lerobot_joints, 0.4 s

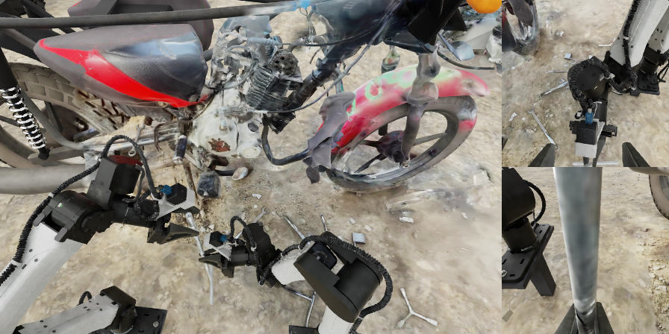R joints 49 100 29 50 -42 -10, 168 87 284, -5 96 -26, 100 4 -6, 11. L joints -22 56 70 -61 46 39, 164 84 504, 18 -84 -51, -98 -19 -4, 51. Camera -111 -57 1040, 64 4 -76, 10 -99 3
{"right_j1.pos": 49.3, "right_j2.pos": 99.6, "right_j3.pos": 28.9, "right_j4.pos": 50.3, "right_j5.pos": -42.1, "right_j6.pos": -10.4, "right_grip.pos": 12, "left_j1.pos": -21.9, "left_j2.pos": 55.8, "left_j3.pos": 70.2, "left_j4.pos": -60.8, "left_j5.pos": 45.5, "left_j6.pos": 39.4, "left_grip.pos": 54}

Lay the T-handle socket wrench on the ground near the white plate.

{"right_j1.pos": 47.9, "right_j2.pos": 96.7, "right_j3.pos": 26.9, "right_j4.pos": 55.2, "right_j5.pos": -42.7, "right_j6.pos": -10.3, "right_grip.pos": 0, "left_j1.pos": -20.6, "left_j2.pos": 53.8, "left_j3.pos": 68.0, "left_j4.pos": -61.7, "left_j5.pos": 43.4, "left_j6.pos": 38.9, "left_grip.pos": 55}
